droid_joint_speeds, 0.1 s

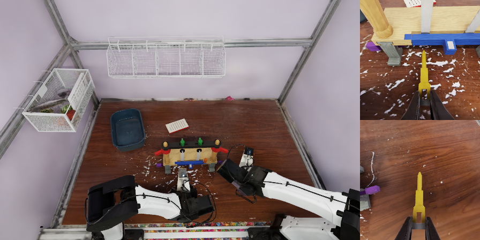R joints 51 70 42 -48 40 62, 227 -206 106, 61 -28 -74, -32 -94 9, 15. L joints -77 97 44 -21 -55 -70, 199 49 52, 82 3 -58, 4 -100 -1, 15. Camera -121 63 886, 63 -1 -78, -1 -100 0

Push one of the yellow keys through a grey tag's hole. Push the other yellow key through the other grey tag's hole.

[0.00, 0.00, 0.00, 0.00, 0.00, 0.00, 1.00, 0.08, 0.00, 0.01, 0.10, 0.02, 0.13, 1.00]
